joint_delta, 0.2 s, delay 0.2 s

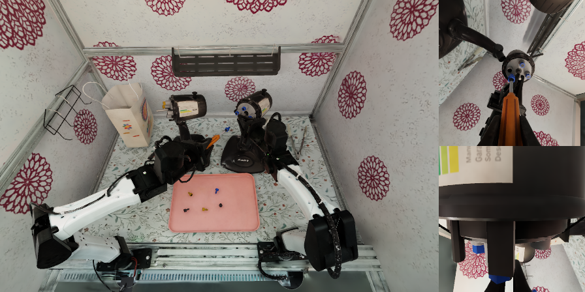R joints 11 71 52 15 -19 102, 394 -165 335, 86 51 -3, -14 17 -98, 7. L joints -57 79 69 -4 -17 -118, 281 -45 340, 75 -62 -21, 40 18 90, 20. Camera -159 -76 894, 61 0 -79, -5 -100 -3

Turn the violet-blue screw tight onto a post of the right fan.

R502500498506497499493 L487541531512491499480
